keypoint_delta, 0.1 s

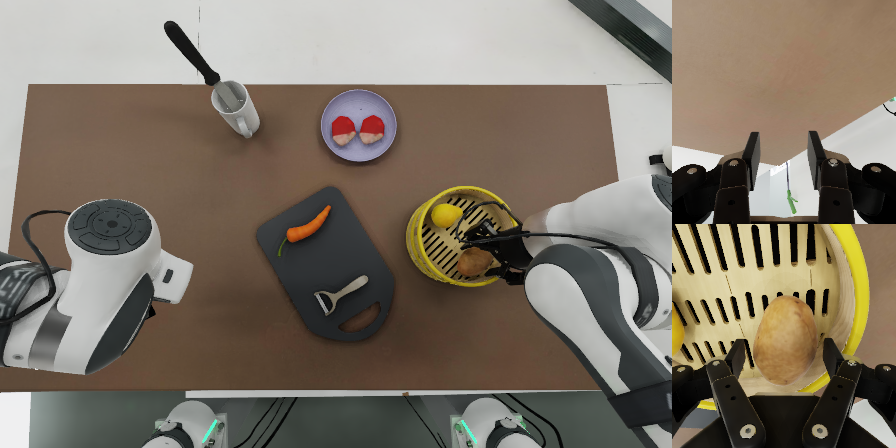R 307 638 -1, -19 97 -18, 64 -2 -77, 72. L -397 581 -69, -49 82 -30, 52 -1 -85, 38. Camera 746, 0 99 12, 100 0 0

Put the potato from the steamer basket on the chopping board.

R499508499499499501493502507 L500500500500500500500500500
